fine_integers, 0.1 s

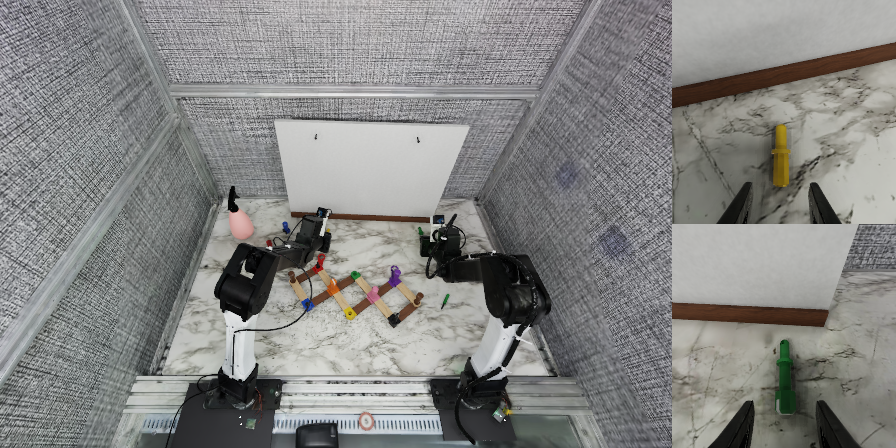R 489 -283 60, 86 2 -51, 2 -100 0, 44. L 503 107 58, 74 -25 -62, -32 -95 -1, 39. Camera -124 59 886, 64 0 -77, 0 -100 0
48891,-28292,5983,-27158,-256,-15563,4365,50304,10652,5828,26737,-4441,12962,3905

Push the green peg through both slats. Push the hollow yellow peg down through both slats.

49223,-28291,4374,-27238,-423,-15431,3834,50727,10328,4507,26771,-4349,12979,3384
